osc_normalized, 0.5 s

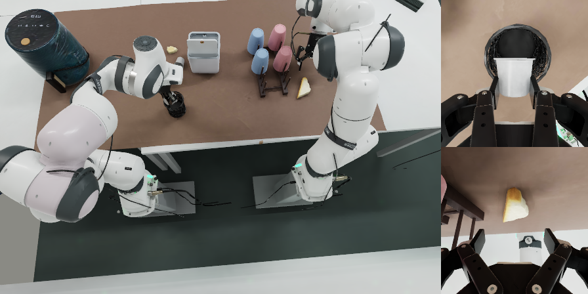R 411 -421 78, -69 16 -71, -23 -97 0, 87. L 299 217 129, -1 2 -100, -78 -62 0, 38. Camera -221 28 1098, 29 -2 -96, -8 -100 -1

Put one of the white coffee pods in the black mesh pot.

[0.000, 0.000, 0.000, 0.000, 0.000, 0.000, -1.00, -0.006, 0.005, -0.141, 0.000, 0.000, 0.000, 0.99]
